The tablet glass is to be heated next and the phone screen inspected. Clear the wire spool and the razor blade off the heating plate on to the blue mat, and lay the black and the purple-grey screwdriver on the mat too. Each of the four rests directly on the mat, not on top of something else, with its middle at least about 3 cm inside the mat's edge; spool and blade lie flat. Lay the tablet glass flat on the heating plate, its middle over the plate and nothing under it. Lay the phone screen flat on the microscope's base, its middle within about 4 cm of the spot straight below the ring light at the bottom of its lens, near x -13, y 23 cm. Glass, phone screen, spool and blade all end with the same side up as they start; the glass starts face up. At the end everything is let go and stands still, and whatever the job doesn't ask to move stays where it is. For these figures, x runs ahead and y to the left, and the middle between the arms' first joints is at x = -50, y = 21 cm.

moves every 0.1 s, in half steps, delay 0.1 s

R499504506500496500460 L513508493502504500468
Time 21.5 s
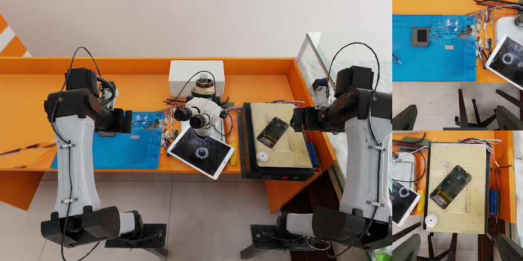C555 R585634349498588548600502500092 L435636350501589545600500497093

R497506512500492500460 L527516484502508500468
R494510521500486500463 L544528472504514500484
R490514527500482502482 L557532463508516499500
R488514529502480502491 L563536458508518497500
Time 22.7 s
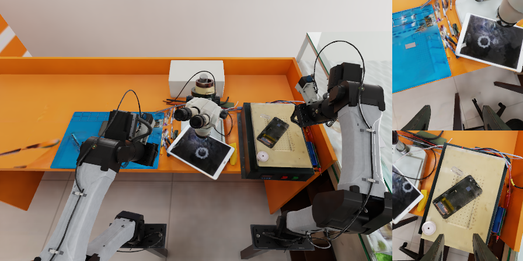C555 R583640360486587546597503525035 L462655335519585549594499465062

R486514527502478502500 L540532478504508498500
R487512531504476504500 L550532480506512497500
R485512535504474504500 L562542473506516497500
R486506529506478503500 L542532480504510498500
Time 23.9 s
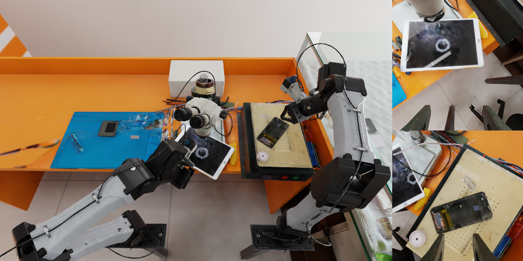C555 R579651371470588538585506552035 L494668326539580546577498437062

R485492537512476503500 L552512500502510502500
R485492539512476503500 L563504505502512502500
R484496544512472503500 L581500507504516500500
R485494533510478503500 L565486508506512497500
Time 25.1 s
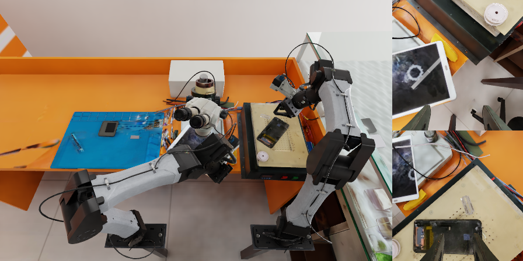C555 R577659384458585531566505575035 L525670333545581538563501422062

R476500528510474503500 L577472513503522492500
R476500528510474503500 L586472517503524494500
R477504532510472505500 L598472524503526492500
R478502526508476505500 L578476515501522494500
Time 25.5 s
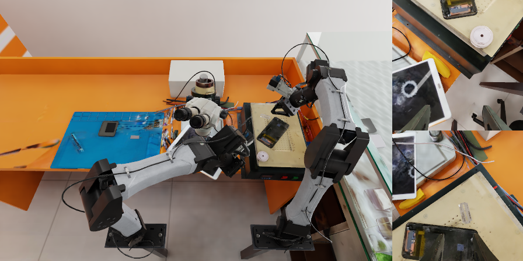C555 R576662387455585527557504582035 L536669337549580534556501417062

R480504524508478505500 L577478513501522494500
R480504522510478505500 L584478517503522492500
R480508522510476505500 L588484518501524494500
R479506518508480505500 L571492512502522496500
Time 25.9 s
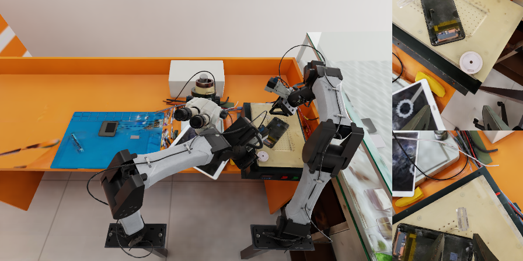C555 R575665389452584524550504587035 L548668341553579531550501413062

R479504518508482503500 L561496509502520496500
R481500516508484503500 L553498505502518496500
R481498516508486503500 L551500506502516496500
R483498514506488505500 L547500504500514496500
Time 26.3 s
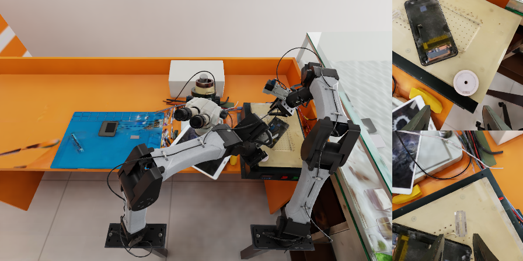C555 R575668390450584522544503590035 L555670344554579527544501410062

R483498514506490505500 L540496503501514494500
R483496514506490505500 L536492501501512494500
R483494512506492503500 L532490499501510494500
R485496511506492503500 L530492501501510494500
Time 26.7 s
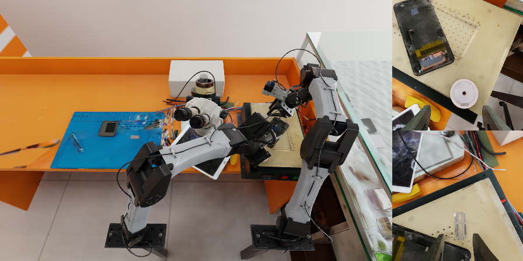C555 R574669391449584521542503591035 L558671345555580525541501409062

R485498511504492504500 L528496500501510494500
R485502509505492506500 L528500500501508494500
R485502511505494506500 L526498500501508494500
R485498509505494506500 L522494498501508494500
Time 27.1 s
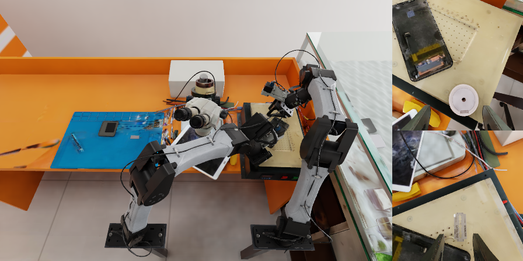C555 R574670391449583520540503591035 L560673345556579525540501408062

R485498509504496504500 L520490498501506494500
R485498509504496504500 L518490496501506494500
R487498507502496504500 L516490497500506496500
R484498505502496504500 L516492497500506496500
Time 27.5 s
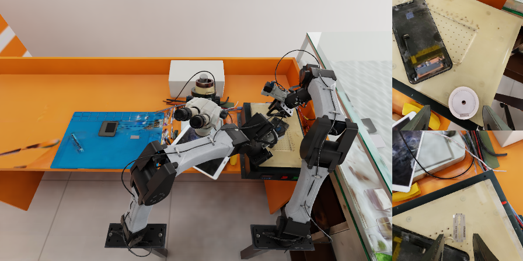C555 R574670391449583521540502592035 L561673345556579525540501408062

R484498505502496504500 L516492497500506496500
R484498505502496504500 L516492497500506496500
R486498505502496504500 L516490497500506496500
R486498505502496504500 L514490497500506496500
R486498505502496504500 L512492497500504496500
R486498505502496504500 L510492497
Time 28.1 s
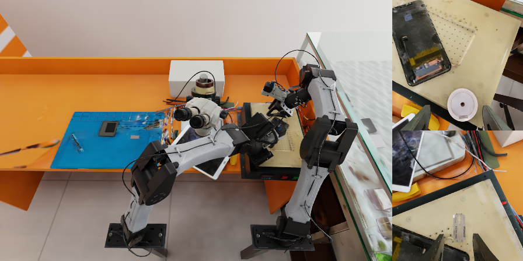C555 R574670391449583521540502592035 L561673345557579524539500408062

R486498505502496504500 L510492497
R486500505 L510492497
R490500505 L510492497
R494500505 L510492497
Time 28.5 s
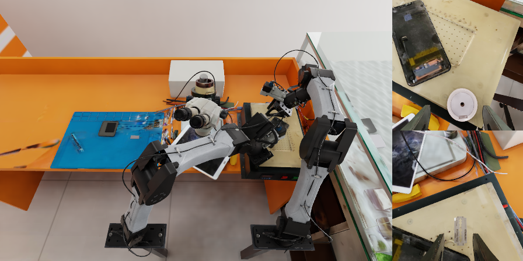C555 R572670391447583520539502592035 L561673345557579524539500408062

R498500504 L508492499
R498500504 L508494499
R498500504 L504498498
hold
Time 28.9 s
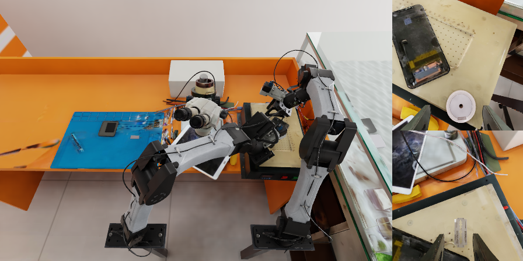C555 R572670391447582520539502592035 L562672345558578524538500408062

R498500504
R500498504
R500498504
R500498504
R500496504
R500496504
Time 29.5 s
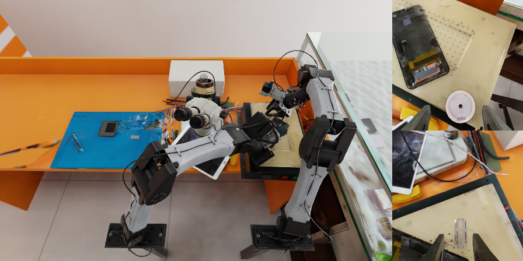C555 R572670391447582520538503592035 L562672345558578523538500407062

R500496504
R500496504
R500508502 L502512496500502500500
R500522500 L501522490
R497534494 L497538488
R497538484 L489548487497502506500
R497528486 L487542493497500506500
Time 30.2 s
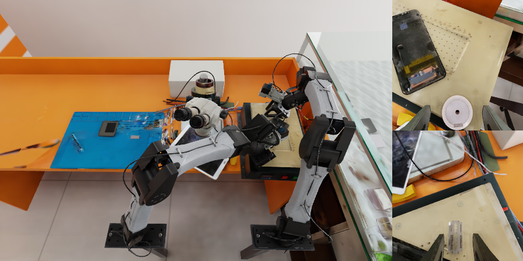C555 R572674393447582521538501592035 L564673344560576524536500407062

R497520486 L490538495
R497516486 L490538495
R499518484 L490540495499500506500
R500520482 L490538495497500506500
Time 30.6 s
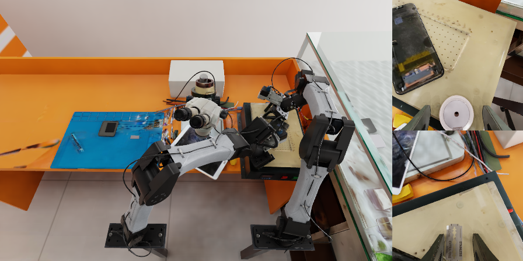C555 R572677394446581523538499592035 L564676344561576524536500407062

R502524482494502499500 L490538495497500506500
R502530480492502497500 L488538495497500506500
R504530480490502497500 L488534495497500506500
R506530477488502495500 L488530495497500506500
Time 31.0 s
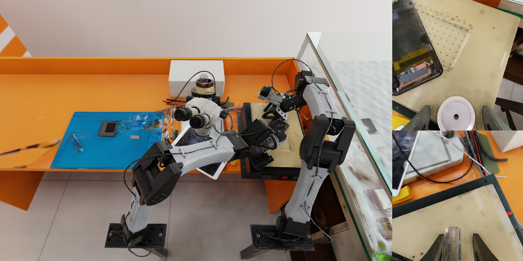C555 R571677394445580524538498593035 L564678344561576524536500407062

R506530479488502495500 L490524497497500506500
R506530479488502495500 L490524497497500506500
R506530479488502495500 L490522497
R506530479488502495500 L490522497
R506530479488502495500 L490522497
R506528479488502495500 L490522497496498504500
R506528479490502495500 L490522497496498504500
R506528479490504495500 L490522497496498504500
R506530479488502495500 L490522497497498506500
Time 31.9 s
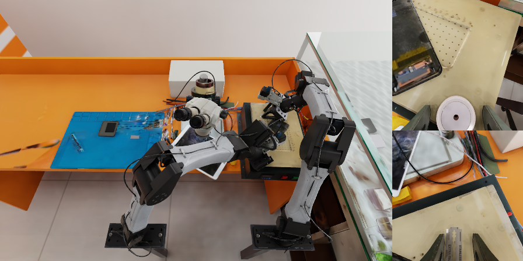C555 R571677394444579525538497593035 L564679344561576524536501407062

R506528479488502495500 L490522497497498506500
R508528481488502495500 L490522497497498506500
R508528481488502495500 L490522497497498506500
R509528483488502495500 L490522497497498506500
R509528483488504495500 L490522497497498506500
R507528483488504495500 L490522497496498504500
R509528483488502495500 L490522497496498504500
R508528481488502495500 L490520497497498506500
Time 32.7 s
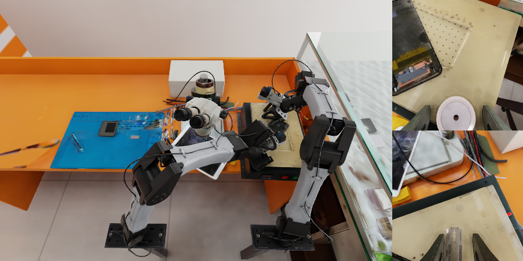C555 R571677394444579525538497593035 L564679344561576524536501407062

R507528483488502495500 L490520497497498506500
R509528483488502495500 L492520497497498506500
R509528483488502495477 L492518497498498504472
R509528483488502495477 L492518497498500504472
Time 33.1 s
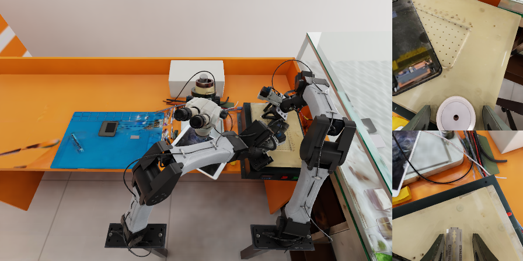C555 R571677393444579524538498593024 L564679345561576525536502407048

R509528485489504493488 L491520493495500506486
R509528487489504493494 L493516493494502505493
R507528485490502495494 L493514493494502505493
R507526485490502495495 L493514493494502505493
R507526485490502495505 L493514493494500503490
R507526485490502495500 L493514493494500505490
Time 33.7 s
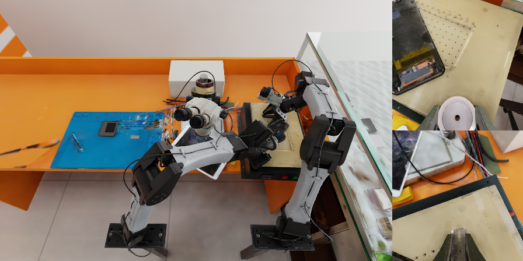C555 R571677393444579524538498593018 L564679345560576525537502407041

R507526485490502495500 L493514493494502505504
R507526487490502495500 L493514493494502505500
R507526487490502495500 L495514492494502505490
R507526487492502495500 L495514492494502503490
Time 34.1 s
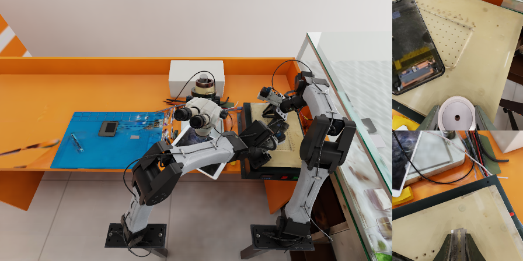C555 R571677393444579524538498593018 L564679345560576525537502407041

R507526487492502495500 L495514492494500503504
R507526485490502495500 L493514493494502505500
R507526485490502495500 L491502491494502505490
R507526485490502495500 L489490489494502505490
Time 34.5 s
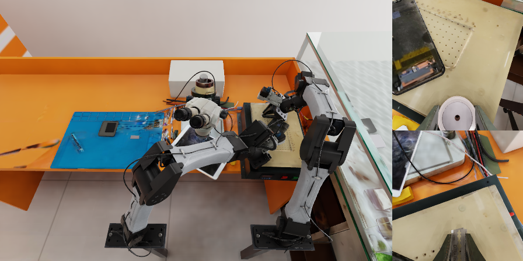C555 R571677393444579524538498593018 L564679345560576525537502407041

R509514487490502495500 L483462485494500503504
R509502487490502495500 L478434482
R509470489492502495500 L469414485500498498490
R510438497495502494500 L467394493507494491490
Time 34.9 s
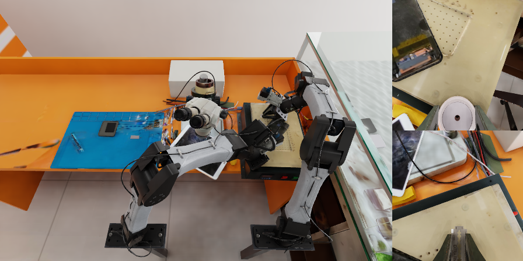C555 R571677391445581520538504593018 L558679341554582521536500407041

R506420505503502494500 L452396504515488487504
R499406508512502495500 L437404513523482482500
R494422505512502497500 L435424516523480484500
R483440491512502499500 L432446522523476488490
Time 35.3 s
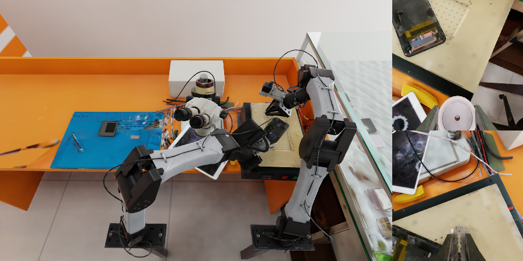C555 R571668390447583518538504593018 L549672338554580525539503408041

R474450478512502501500 L424460527523474488490
R467448463512504501500 L414466528525470490504
R473444470514504501500 L440456527521476488500
R471446464514506501500 L442454527523476488490
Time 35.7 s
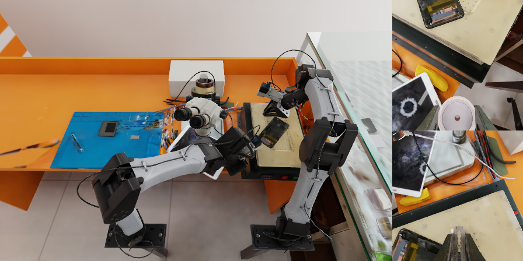C555 R568667387446582518537503593018 L538675338551579535547509412041

R466458457514506501500 L434462528523476486490
R457464443512506503500 L416470523523474488504
R466462455512506503500 L438462523521478488500
R464464453512508503500 L440462523521478488490
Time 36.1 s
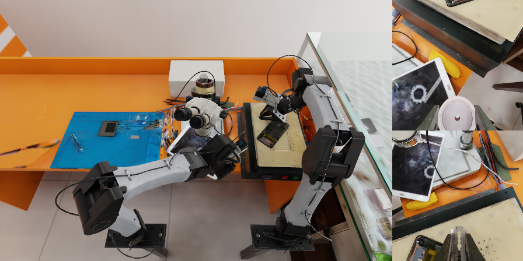C555 R561665379447581523537498593018 L526678339547576545555515418041

R459470449514508503500 L434468526521476488490
R450474436514508503500 L418476523519474488504
R464468451512508503500 L440468523517478488500
R462474451512510503500 L440466525517478488490
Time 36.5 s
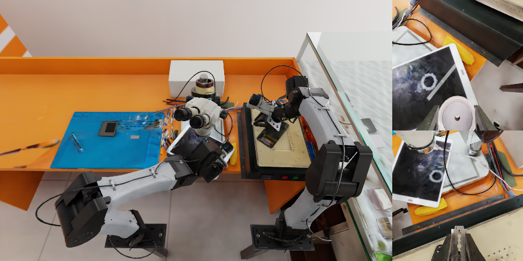C555 R555665372447580528538493592018 L516680339544574551560518422041

R457484449514510503500 L434468528517478488490
R446490432514508503500 L420476529515476489504
R461482449510508505500 L442470527515480489500
R462486453510510505500 L444470529513482489490
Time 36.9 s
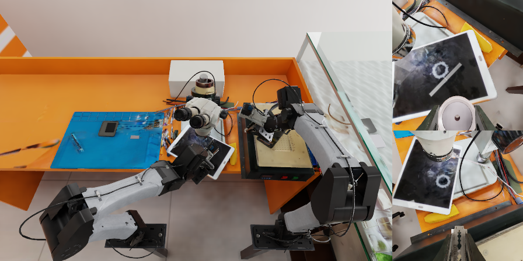C555 R546665362446577534538487592018 L503683340538572558568520430041

R456496454512510505500 L438470531513482489490
R446504438512508505500 L425474533513480489504
R462496453510510505500 L448470525511488489500
R463500461510512505500 L450470524509490489500
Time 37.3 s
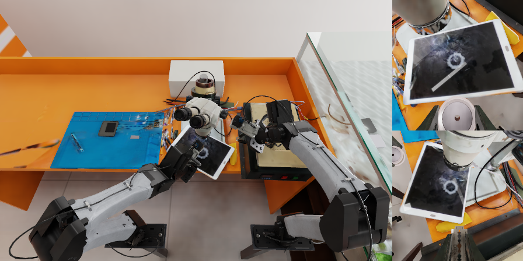C555 R538668355446575538538482591018 L492684343532571562576520438041

R455506464510512505500 L444472527509488489490
R444512455511512507500 L430476528507486491490
R463504467509514507500 L450474522507492491504
R462506477507516507500 L450472522505494492500
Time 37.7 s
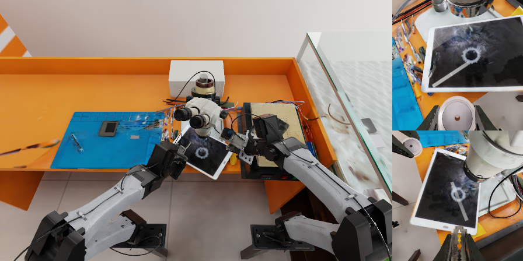C555 R528672347444571542537477590018 L479685347527571565583518447041

R451508486507518507500 L442474523505492492490
R438514481507518507500 L430474526505488494490
R461510489505518506500 L454474520507494493504
R462514497500522504500 L454472520507496493500
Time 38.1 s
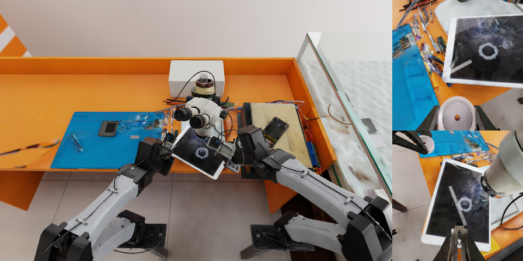C555 R517675343442568545539474588018 L468686350522572566588515454041

R450514506500522504500 L444474521505494494490
R434518504500522504500 L430472526505490494490
R455510508500520504500 L452470524508496495504
R451500514502522504500 L454468526510498495500
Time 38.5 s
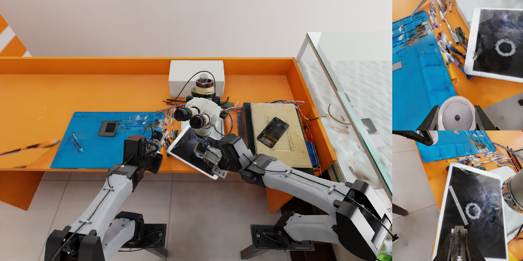C555 R508681342445569547541474587018 L458688351518574565592511461041

R438488523505522508500 L444464531510496495490
R420484525505520510500 L431462536510490495490
R434470528507518511500 L449454537514496497504
R431464532505518512500 L447448541516496499500
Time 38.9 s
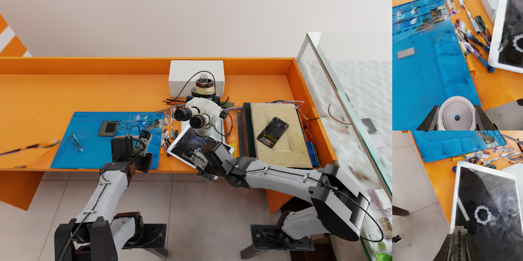C555 R497688341450572548545474586018 L446691353515577562595506469041

R421464535505518512500 L438450544516494499490
R407466534503518514500 L424452547514492499490
R428468528503516512500 L442452543516496501504
R431468532501516512500 L440452543518496502500
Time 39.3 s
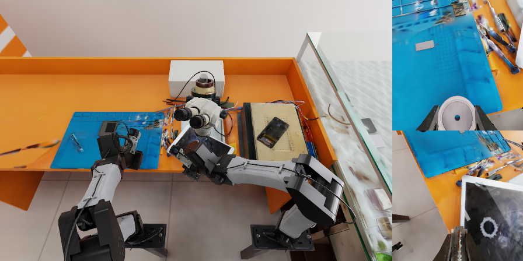C555 R485690343452573549548475584018 L436693355512579561597503476041

R423466539501516512500 L432456544516494503490
R409468540499514512500 L416458549516490503490
R429468532499512510500 L432454548518494504504
R429468534499514510500 L430458546518494504500
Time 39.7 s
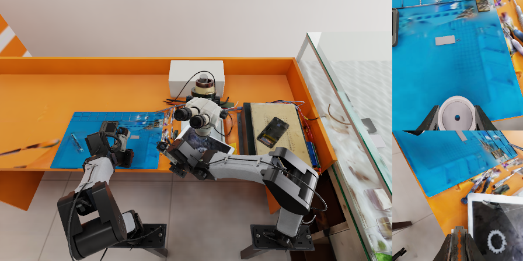C555 R474691347455575549551477583018 L425695357510580560599500484041

R423468541499514510500 L422462547516492505490
R410472546497514510500 L408470548514490505490
R435470536499512510500 L430462544517494507504
R437472538499512512500 L430470544517494507500
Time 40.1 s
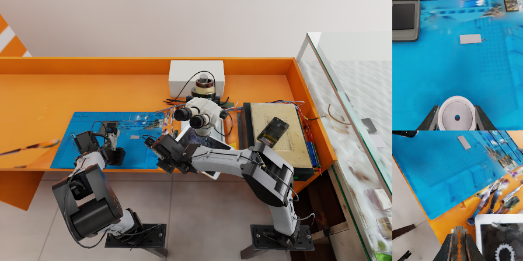C555 R464693351457577548554479582018 L416698359507581559599498490041

R433472542497510510500 L424476545517492507490
R424476547497510510500 L411486544512490505490
R422484549493510511500 L421496541512492505504
R422490553491510511500 L429500540515494507500
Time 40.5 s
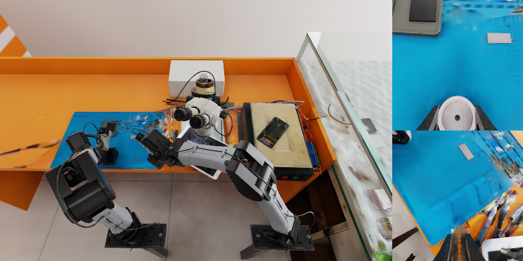C555 R455695356460579546556482581018 L407703361505581558600496497041

R436484544493508513500 L447490537515496507490
R444490547487506515500 L461482532515500507490
R448494553481504516500 L466488529513500509504
R458486548487504517500 L472488525511500509500
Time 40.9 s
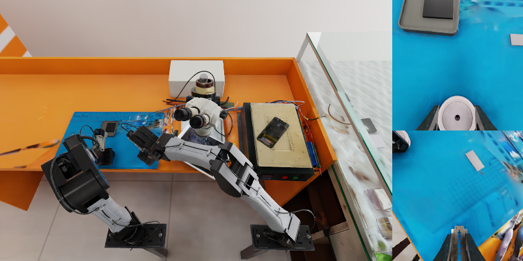C555 R444700361461583540557488582018 L402707363504579561600496499041

R472498545487502517500 L477490518507500507490
R479500536485500515500 L481492514505500506490
R479494532487500515500 L481492514505500506504
R486498525493502513500 L481492514505500506500
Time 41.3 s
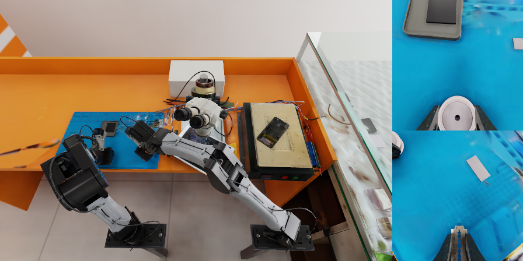C555 R441705366459585533557495582018 L401707364503579562600497499041

R492496521497504512500 L481492514505500506490
R492494519499504512500 L481492514505500506490
R497504516499504508500 L481492514505500506504
R505514514496504504500 L481492514505500506500
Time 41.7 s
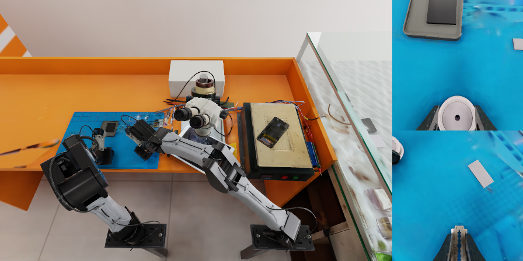C555 R439706367455583533556498583018 L401707364503578562600497499041

R507514513496504502500 L481492514503500506490
R507514513496504502500 L481492512503500506490
R507518513496506504500 L481492512503500506504
R507524513496506502500 L481492512503500506500
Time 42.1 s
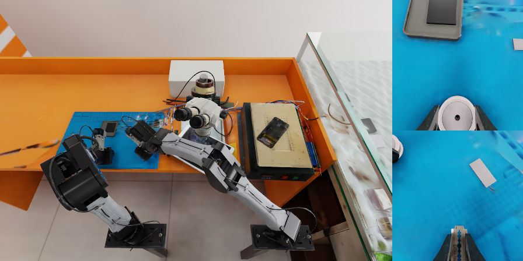C555 R438707367454582533556498583018 L401707364504578562600497499041

R511524511496506500500 L481492512503500506490
R513522511494506501500 L481492514503500506490
R513522511494506499500 L481492512503500506504
R515522511494506499500 L481492512503500506500
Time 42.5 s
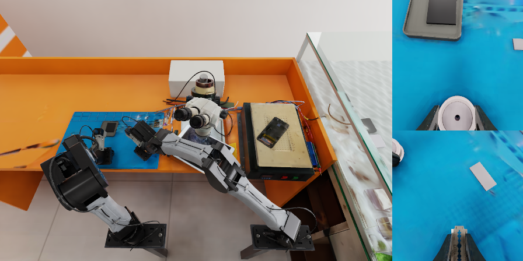C555 R438707367453582533556498583018 L401707364504578562600497499041

R515522511494504499500 L481492512503500506490
R515522511494504499500 L481492512503500506490
R515522511494506499500 L481492512503500506504
R515522511496506498500 L481492512503498506500
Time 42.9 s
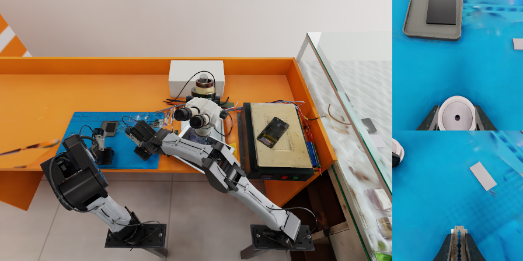C555 R438707367453582533556499583018 L401707364504578562600497498041

R515522511496506498500 L481492514505498506490
R515522509496506498518 L481492512503498506520
R515522509494504499518 L481492512503498506521
R515522507494504499511 L479492510503498506514
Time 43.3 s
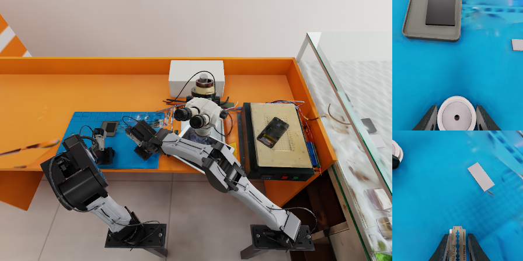C555 R439707369453582534557498582034 L402706365505578563600495497059

R510522501494504499500 L477492510501496508500
R512522503494504499500 L477492510501496508500
R512522503494504499500 L477492510501496508500
R514512499494504499500 L475492508501496508500
R516502497494504499500 L475492508501496508500
R519476490494504499500 L475492508501496508500
R523448484494504497500 L477492510501496508500
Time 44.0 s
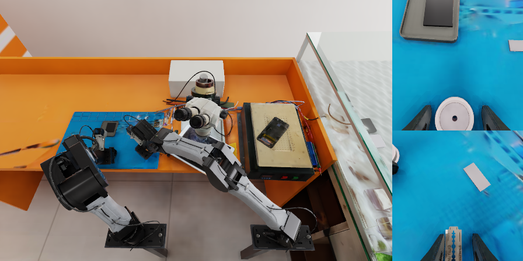C555 R439707369453582534557499582035 L402706365505578563600495497060

R526422478496504498500 L477482508501496508500
R520396478500506502500 L474472504501496508500
R520384474511516507500 L474448500503496508500
R524376472517526511500 L474424496503496510500
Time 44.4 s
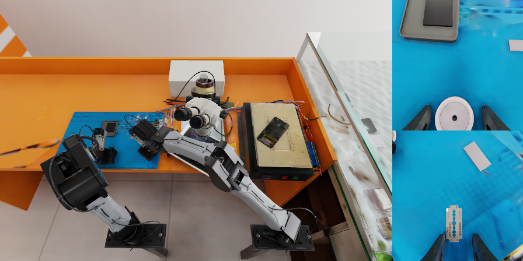C555 R445705363461587530558498581035 L402706364506579561600494497060

R539382468523538512500 L481406494507498515500
R556394471527546512500 L482390504516502525500
R551414486523540510500 L479400514518502527500
R559424491521540510500 L499416510519504529500
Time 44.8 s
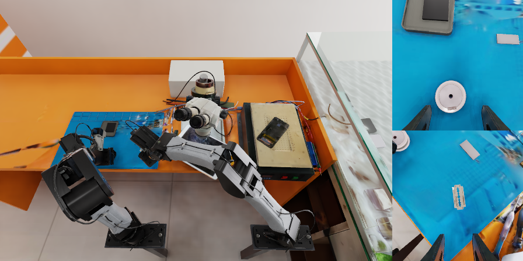C555 R452696355466584542569491572035 L404698360504580560600496498060

R567428490521542512500 L520430504515506529500
R573428486521542512500 L534436499515508529500
R571420486523542516540 L540444499515508533500
R575420487524542518540 L544452494515508533500
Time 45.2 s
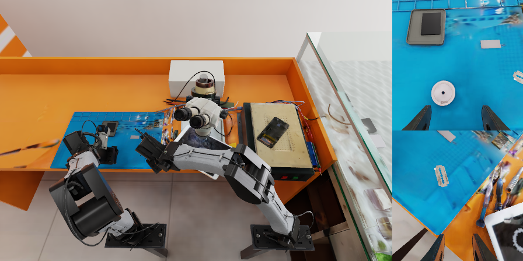C555 R462695351474582551578486562045 L410693359500578562600505493060

R581424487524542518534 L550456494517508535500
R556432497519534516515 L524456502516502527500
R556432497519532516507 L522460502516502527500
R568436492519534516500 L530462501517502529500
